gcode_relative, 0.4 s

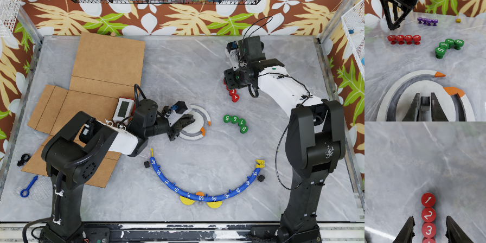R 517 -184 66, 47 17 -86, 32 -95 0, 43. L 373 -36 38, 35 -88 -34, -93 -37 -1, 11. Camera -4 -2 854, 41 -1 -91, -1 -100 0

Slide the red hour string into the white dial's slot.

T1 G91 G1 X14.6 Y5.9 Z-31.2 A0.0 B0.1 C0.0 S44.3
T2 G91 G1 X0.0 Y0.0 Z0.0 A0.0 B0.1 C-0.1 S0.0
